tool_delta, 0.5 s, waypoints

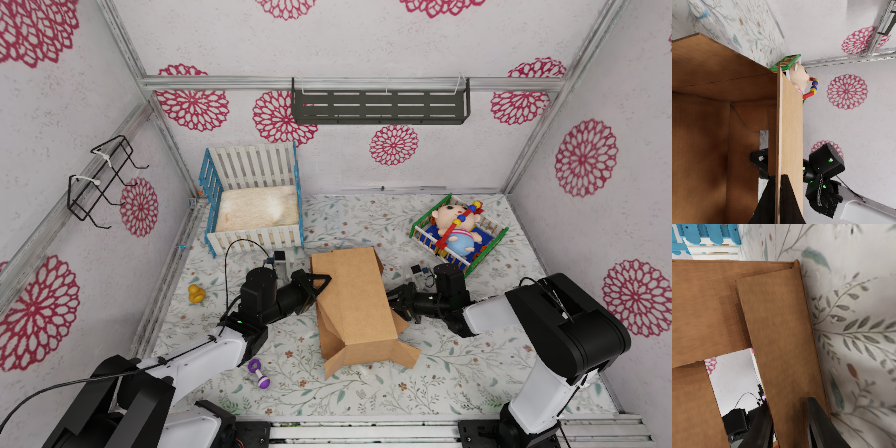R 120 761 359, -87 42 26, 40 91 -15, 26. L -33 648 363, 75 30 59, 33 -94 5, 2. Camera 803, -1 77 64, 100 1 0

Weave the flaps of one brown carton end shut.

R503495476504496497501 L499497500502499500498
